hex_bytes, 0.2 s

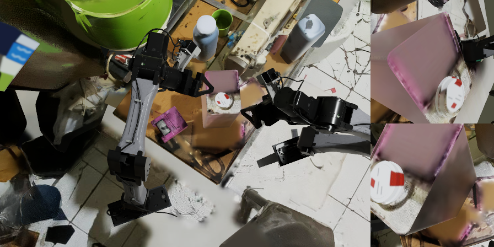R 209 1035 260, -59 74 32, 77 38 51, 92. L 44 1022 313, 78 62 -4, 57 -74 -36, 92. Camera 1301, 0 98 19, 100 0 0

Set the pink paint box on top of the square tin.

83883A7908107DC7EB0006D77A579F91287D8FC000
